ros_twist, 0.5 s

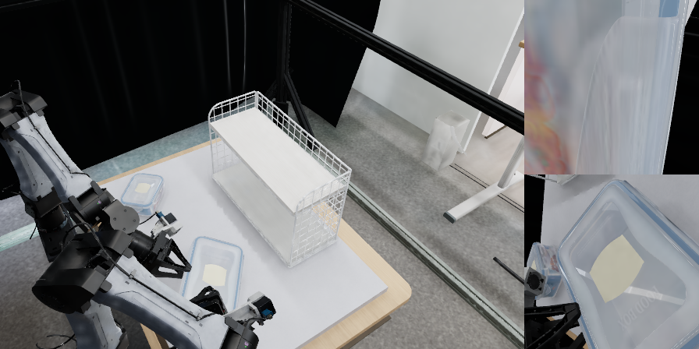R 220 -280 150, 42 77 -48, 7 -55 -83, 63. L 213 -136 93, 58 -59 -56, 44 -35 83, 32. Camera 64 -687 901, 40 61 -69, 84 -54 0

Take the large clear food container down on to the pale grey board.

right_twist: {linear: {x: -0.001, y: -0.001, z: -0.001}, angular: {x: 0.00, y: 0.00, z: 0.00}}
right_gripper: {position: 0.062}
left_twist: {linear: {x: -0.002, y: 0.003, z: -0.007}, angular: {x: 0.02, y: 0.02, z: -0.01}}
left_gripper: {position: 0.027}
